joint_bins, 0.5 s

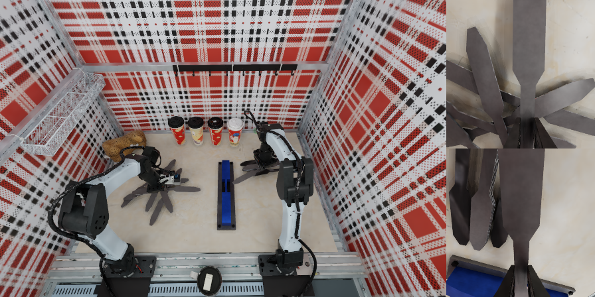R joints 6 121 107 -78 0 71, 397 -259 108, -3 0 -100, -90 -43 3, 14. L joints -10 97 66 -53 12 75, 308 210 73, 7 -23 -97, -100 -7 -5, 14. Camera -131 -67 883, 64 0 -76, -1 -100 -1

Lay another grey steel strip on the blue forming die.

121 132 134 127 128 138 0 120 126 131 129 128 84 0
